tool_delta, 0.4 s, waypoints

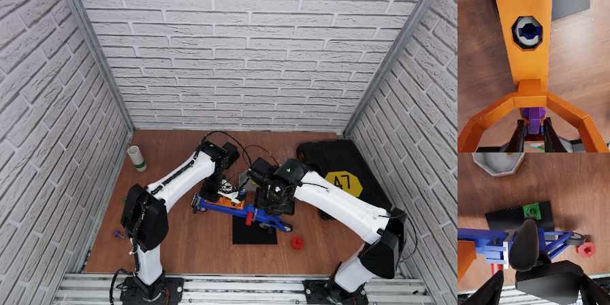R 158 709 337, 4 99 16, 98 0 -21, 77. L -48 747 391, -7 100 -1, -28 -3 -96, 19. Camera 891, 1 78 63, 100 -2 0

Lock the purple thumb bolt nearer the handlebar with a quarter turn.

R500500500500501500501 L502500499501502500499
